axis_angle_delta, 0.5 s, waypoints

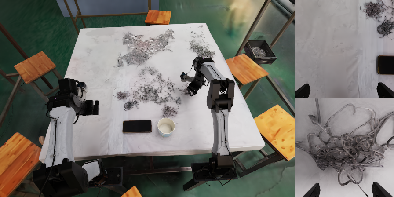R 483 -280 26, 0 1 -100, 73 -68 -1, 72. L 272 322 207, 43 1 -90, 1 -100 0, 94. Camera -139 37 868, 57 -1 -82, -5 -100 -2

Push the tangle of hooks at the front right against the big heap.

right position: 0.7 0.5 -2.4; rotation: 0.89 -0.46 0.02 1.4; gripper: 7.2
left position: 0.0 0.0 0.0; gripper: 9.5
